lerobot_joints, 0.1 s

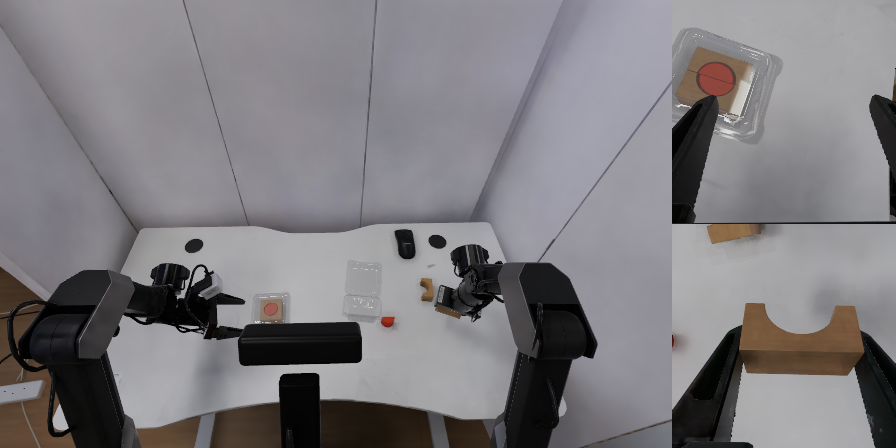R joints 0 113 -63 19 1 18, 369 -328 80, 25 4 -97, -31 -95 -11, 59. L joints 1 112 -50 4 -59 56, 323 190 133, 16 -85 -50, -92 -31 23, 88. Camera -46 -36 891, 66 0 -75, 0 -100 0
{"right_j1.pos": -0.3, "right_j2.pos": 112.9, "right_j3.pos": -63.5, "right_j4.pos": 18.7, "right_j5.pos": 1.2, "right_j6.pos": 18.4, "right_grip.pos": 64, "left_j1.pos": 0.7, "left_j2.pos": 112.1, "left_j3.pos": -49.7, "left_j4.pos": 4.4, "left_j5.pos": -58.7, "left_j6.pos": 55.5, "left_grip.pos": 95}

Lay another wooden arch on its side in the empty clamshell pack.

{"right_j1.pos": 7.7, "right_j2.pos": 109.3, "right_j3.pos": -53.0, "right_j4.pos": 3.3, "right_j5.pos": -4.5, "right_j6.pos": 22.5, "right_grip.pos": 57, "left_j1.pos": 0.7, "left_j2.pos": 112.1, "left_j3.pos": -49.7, "left_j4.pos": 4.4, "left_j5.pos": -58.7, "left_j6.pos": 55.5, "left_grip.pos": 96}
